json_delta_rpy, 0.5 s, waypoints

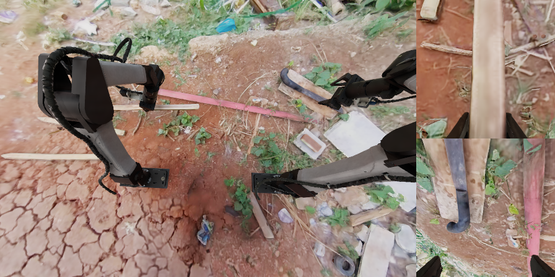R 400 -508 221, 45 9 -89, -83 40 -38, 85. L 358 356 106, -8 53 -84, 100 -1 -10, 34. Camera 65 11 683, 23 1 -97, 4 -100 0

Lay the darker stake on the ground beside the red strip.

{"right": {"grip": 0.92}, "left": {"position": {"x": 4.4, "y": -137.1, "z": -6.8}, "rotation": {"roll": 2.5, "pitch": -3.1, "yaw": -7.0}, "grip": 0.00}}
